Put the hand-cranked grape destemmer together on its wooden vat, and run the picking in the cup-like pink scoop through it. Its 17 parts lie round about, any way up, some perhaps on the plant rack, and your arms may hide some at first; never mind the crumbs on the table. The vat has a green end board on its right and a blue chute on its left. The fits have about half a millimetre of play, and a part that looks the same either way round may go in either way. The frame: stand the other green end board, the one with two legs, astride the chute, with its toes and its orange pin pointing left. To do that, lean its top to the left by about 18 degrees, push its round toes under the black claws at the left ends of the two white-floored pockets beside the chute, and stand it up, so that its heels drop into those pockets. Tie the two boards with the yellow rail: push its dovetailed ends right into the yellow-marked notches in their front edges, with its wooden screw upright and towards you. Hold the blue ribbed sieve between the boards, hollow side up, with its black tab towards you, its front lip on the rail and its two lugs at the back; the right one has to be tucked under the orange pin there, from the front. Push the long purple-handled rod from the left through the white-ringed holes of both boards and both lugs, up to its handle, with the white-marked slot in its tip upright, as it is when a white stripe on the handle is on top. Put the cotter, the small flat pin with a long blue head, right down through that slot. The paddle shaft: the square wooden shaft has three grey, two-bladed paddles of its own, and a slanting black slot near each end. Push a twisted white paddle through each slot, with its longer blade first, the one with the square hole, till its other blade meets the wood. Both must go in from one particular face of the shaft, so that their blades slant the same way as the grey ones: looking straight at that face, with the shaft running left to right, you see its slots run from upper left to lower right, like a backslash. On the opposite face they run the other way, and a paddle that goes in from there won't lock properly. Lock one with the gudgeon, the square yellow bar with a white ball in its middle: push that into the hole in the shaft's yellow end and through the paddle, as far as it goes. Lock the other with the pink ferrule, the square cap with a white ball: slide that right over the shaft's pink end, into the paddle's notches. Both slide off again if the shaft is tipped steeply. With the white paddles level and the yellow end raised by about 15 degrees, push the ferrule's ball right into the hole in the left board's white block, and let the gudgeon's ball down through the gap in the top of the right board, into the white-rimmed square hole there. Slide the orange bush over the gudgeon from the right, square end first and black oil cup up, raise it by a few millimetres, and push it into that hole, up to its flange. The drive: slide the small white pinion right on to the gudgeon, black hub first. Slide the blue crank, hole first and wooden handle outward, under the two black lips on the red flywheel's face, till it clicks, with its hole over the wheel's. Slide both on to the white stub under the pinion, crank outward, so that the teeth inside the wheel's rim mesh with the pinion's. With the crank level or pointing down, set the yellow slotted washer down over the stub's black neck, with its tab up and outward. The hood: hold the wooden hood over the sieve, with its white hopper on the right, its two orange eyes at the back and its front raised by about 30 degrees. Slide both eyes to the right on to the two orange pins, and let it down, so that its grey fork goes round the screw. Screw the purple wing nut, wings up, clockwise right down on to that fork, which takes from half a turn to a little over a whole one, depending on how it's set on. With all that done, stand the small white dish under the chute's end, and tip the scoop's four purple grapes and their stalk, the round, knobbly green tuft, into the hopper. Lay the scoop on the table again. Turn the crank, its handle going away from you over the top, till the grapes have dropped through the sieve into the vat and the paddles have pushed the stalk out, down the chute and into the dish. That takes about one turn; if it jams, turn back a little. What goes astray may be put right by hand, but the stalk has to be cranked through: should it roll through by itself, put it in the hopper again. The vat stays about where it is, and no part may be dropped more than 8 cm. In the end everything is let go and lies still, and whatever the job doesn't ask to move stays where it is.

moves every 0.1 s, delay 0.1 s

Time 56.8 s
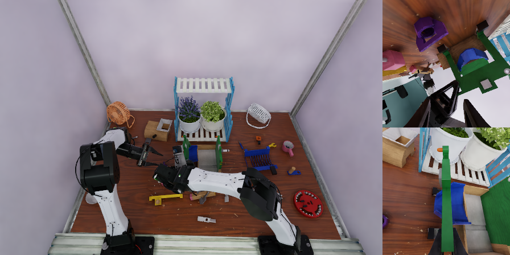C550 R495691362513553584594468505010 L464695363588548494528460587042

R499496501
R499497501
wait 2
R498498498
R496497496502499501491
R496497496
R497497498
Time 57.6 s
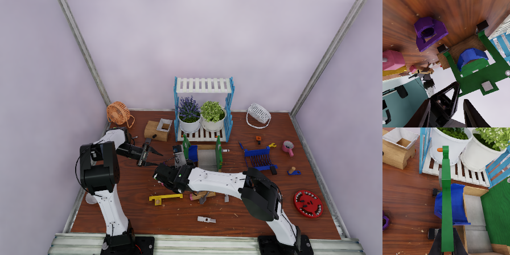C550 R495690362513552584595469505010 L464695363588548494528460587042

R499499497
R499500497
R499500497
R499500497
R500500497
hold
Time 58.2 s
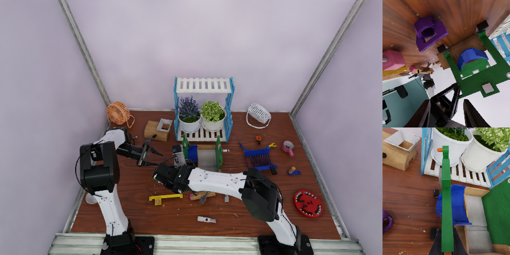C550 R494689361511552585595470505010 L464695363588548494528460587042

hold
R502501500
R502501500
R502501500
R501502500
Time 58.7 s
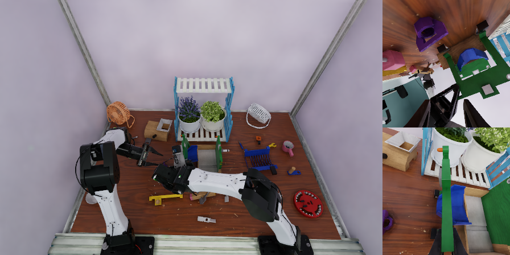C550 R494689361512551585595470505010 L464695363588548494528460587042

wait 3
R501502500
R501502500
R502504502
R502504503
R502504503
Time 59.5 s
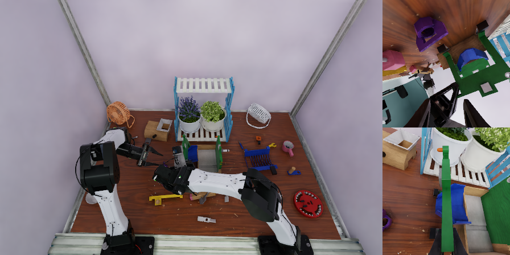C550 R495690361512551585595469505010 L464695363588548494528460587042

R501503503
R501501503
R501500503
R501500503
R501499502
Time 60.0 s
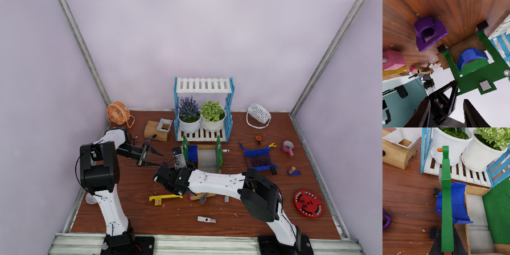C550 R495691361512551585595469505010 L464695363588548494528460587042

R501499502
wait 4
R500500502
R500500502
R500500503
R499500504
R499500504
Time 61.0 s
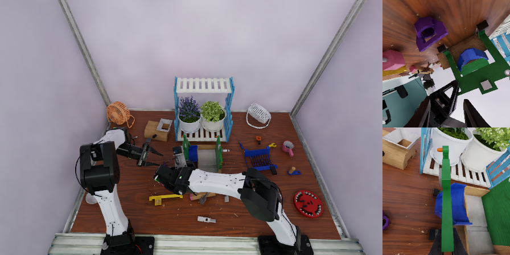C550 R495691362512551585595469505010 L464695363588548494528460587042

R499500505
R497501503
R496501501
R497502501501500502491
R497503501
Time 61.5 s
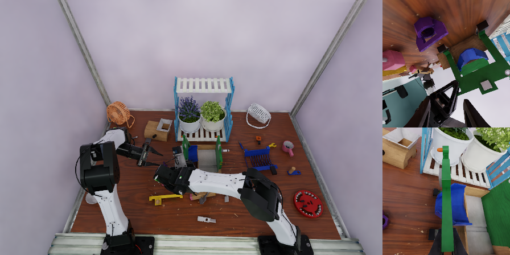C550 R495691362512551585594468506010 L464695363588548494528460587042

R497503500502500502491
R497504500503501502491
R497504500503501502491
R497503499504501502491
R497504499504501501491
R497504499504501501491
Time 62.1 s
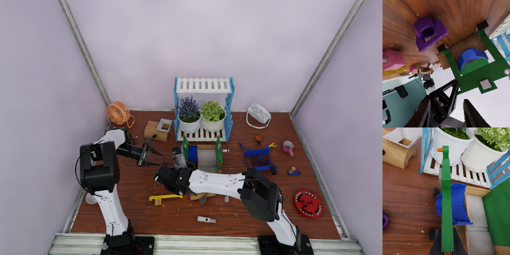C550 R495692362511550586595468506010 L464695363588548494528460587042

R498503499504501501491
R498504499505501501491
R498504500505501501491
R498504500505501501491
R497504499504501501491
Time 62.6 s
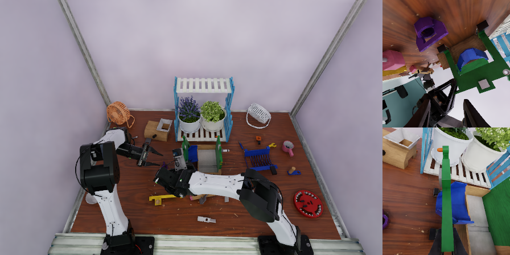C550 R495692361511548587595468505010 L464695363588548494528460587042

R497503499504501501491
R497503499504501501491
R498503500504501501491
R498503501504501501491
R498503501503501501491
